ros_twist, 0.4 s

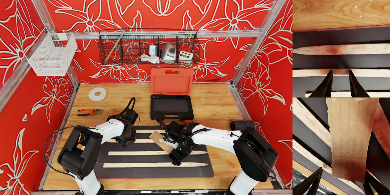R 189 -95 26, -7 5 -100, 70 -71 -9, 84. L 294 180 20, 20 0 -98, -2 -100 -1, 37. Camera -124 69 875, 65 0 -76, -1 -100 -1

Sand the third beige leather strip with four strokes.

right_twist: {linear: {x: 0.001, y: 0.003, z: 0.003}, angular: {x: 0.31, y: -0.46, z: 0.03}}
right_gripper: {position: 0.084}
left_twist: {linear: {x: 0.000, y: 0.000, z: 0.000}, angular: {x: 0.00, y: 0.00, z: 0.00}}
left_gripper: {position: 0.037}
